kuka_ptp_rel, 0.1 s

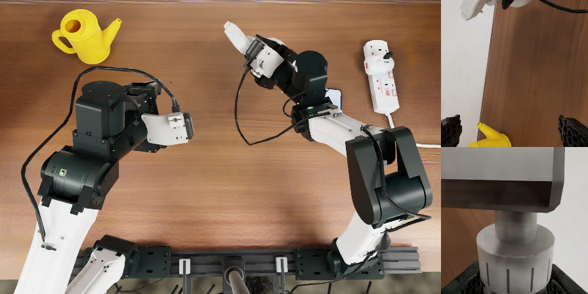R joints 15 108 54 42 -20 -40, 485 -48 180, 78 59 -20, 58 -58 57, 37. L joints -15 58 63 -44 11 73, 284 142 297, 69 -38 -61, -69 -12 -71, 67. Camera 4 33 929, 30 0 -95, 0 -100 0

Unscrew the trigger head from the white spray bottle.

R: PTP_REL {A1 0.50, A2 -1.40, A3 -1.09, A4 -1.04, A5 -3.64, A6 -1.58}
R: GRIP(0.0)
L: PTP_REL {A1 -1.34, A2 4.50, A3 4.83, A4 -2.79, A5 0.53, A6 4.66}
L: GRIP(65.8)
